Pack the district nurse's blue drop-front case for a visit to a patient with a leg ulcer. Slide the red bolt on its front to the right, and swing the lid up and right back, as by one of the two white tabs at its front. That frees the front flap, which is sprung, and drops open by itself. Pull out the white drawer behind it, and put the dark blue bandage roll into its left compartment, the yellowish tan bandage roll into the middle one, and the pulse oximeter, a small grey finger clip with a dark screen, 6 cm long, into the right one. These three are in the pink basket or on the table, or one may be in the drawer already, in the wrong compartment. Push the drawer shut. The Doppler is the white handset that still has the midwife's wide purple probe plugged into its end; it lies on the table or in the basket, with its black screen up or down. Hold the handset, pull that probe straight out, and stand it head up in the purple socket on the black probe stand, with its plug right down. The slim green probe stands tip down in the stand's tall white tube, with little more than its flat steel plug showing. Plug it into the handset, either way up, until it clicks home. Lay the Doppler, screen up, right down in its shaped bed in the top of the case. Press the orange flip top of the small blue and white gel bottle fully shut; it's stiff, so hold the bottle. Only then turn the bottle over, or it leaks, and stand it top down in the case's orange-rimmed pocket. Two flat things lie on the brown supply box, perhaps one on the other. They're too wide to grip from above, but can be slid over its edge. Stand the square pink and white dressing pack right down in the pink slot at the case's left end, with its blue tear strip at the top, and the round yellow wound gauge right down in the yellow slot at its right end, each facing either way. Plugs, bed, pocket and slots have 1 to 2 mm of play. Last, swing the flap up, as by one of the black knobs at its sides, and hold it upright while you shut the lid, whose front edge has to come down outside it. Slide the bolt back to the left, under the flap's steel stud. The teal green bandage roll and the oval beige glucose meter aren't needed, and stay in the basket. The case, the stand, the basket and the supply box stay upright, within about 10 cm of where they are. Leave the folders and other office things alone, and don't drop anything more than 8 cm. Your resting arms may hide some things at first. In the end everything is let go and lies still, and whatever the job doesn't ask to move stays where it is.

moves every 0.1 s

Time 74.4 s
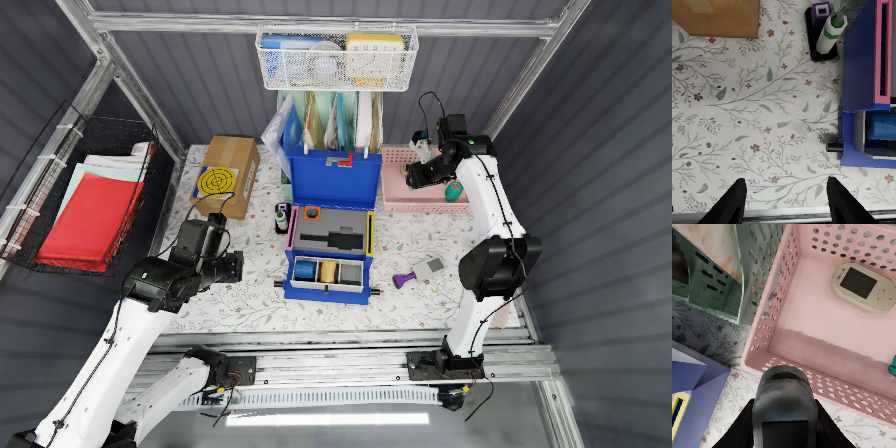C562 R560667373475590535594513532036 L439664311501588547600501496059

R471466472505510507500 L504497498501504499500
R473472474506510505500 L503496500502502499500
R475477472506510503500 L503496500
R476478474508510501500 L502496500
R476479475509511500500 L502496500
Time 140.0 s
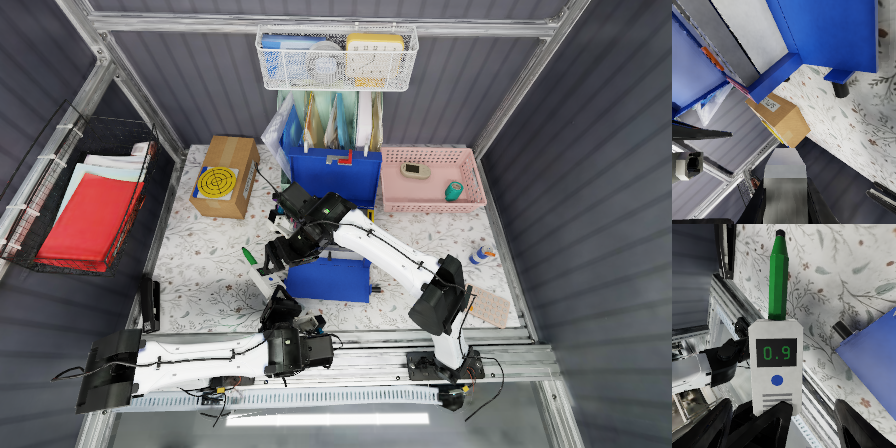C562 R468666306440575472562566544073 L467676295479547586452571449026

R499504497495500498500
R499504497495500498500
R499504498496500499500
R499504498496500499500
R500503498
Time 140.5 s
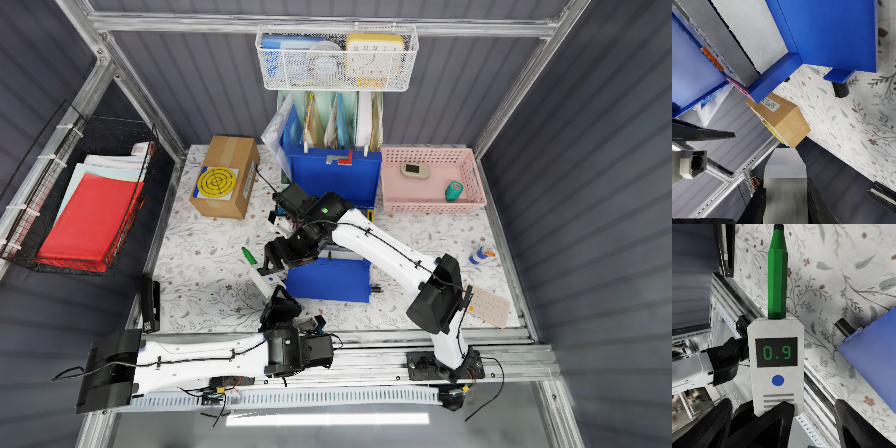C562 R467666306441575469562566541073 L467676295479547586452571449026

R500502499
hold
hold
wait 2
R492504498
R485508496501500501500
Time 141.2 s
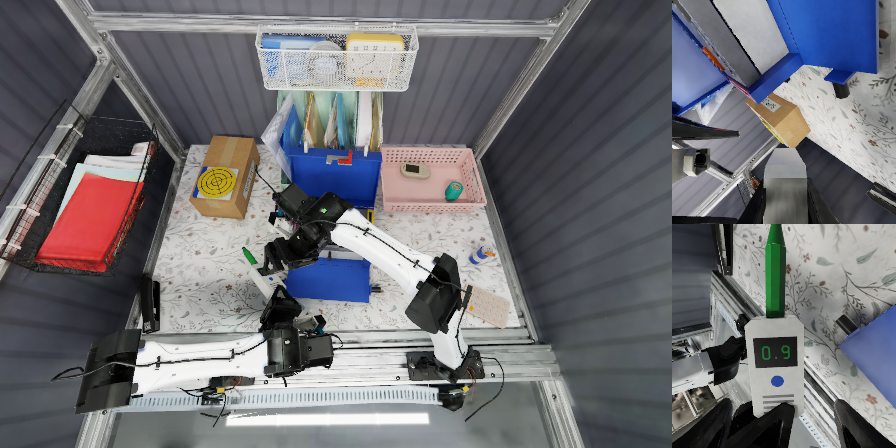C562 R467667305441574468563567540073 L467676295479547586452572449026

R484509496
R484511496
R487512497
R488513498501501502500
R492514499
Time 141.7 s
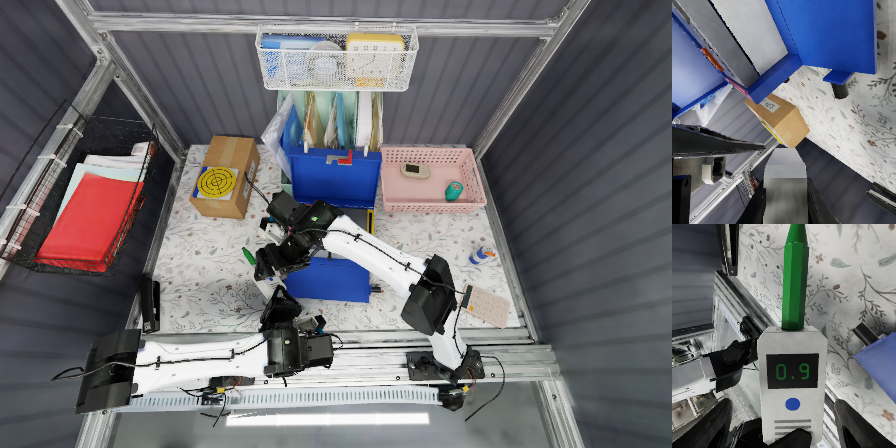C562 R462670302440573467561568540073 L467676295479548585452572449026

R494514499
R494513499
R494514497
R495516496
R495517496
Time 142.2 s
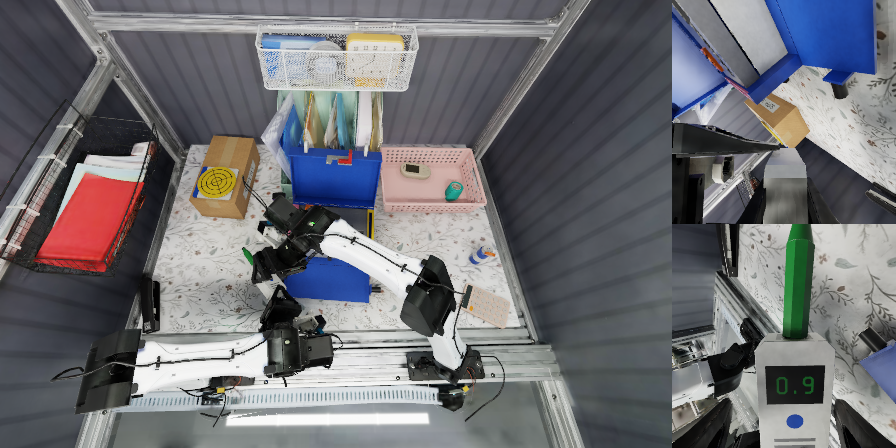C562 R460672301439572467560569540073 L467676295479548585453571449026

R496515498
R497512500
R499510501
R500510501
R500510501
